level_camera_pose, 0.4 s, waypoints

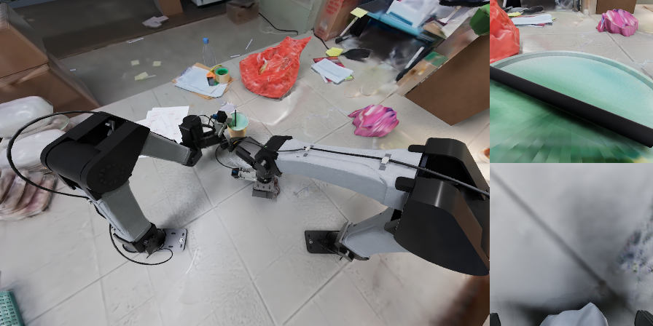R 70 527 154, 2 100 0, 15 0 99, 91. L -28 463 360, 88 17 45, 46 -1 -89, 92. Camera 553, 0 91 42, 100 0 0
R517632288502600500515500599091 L493616340588517545546499411092

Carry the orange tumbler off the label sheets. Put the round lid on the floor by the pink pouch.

R519621291501600502514498599092 L480613335586517548548499413092
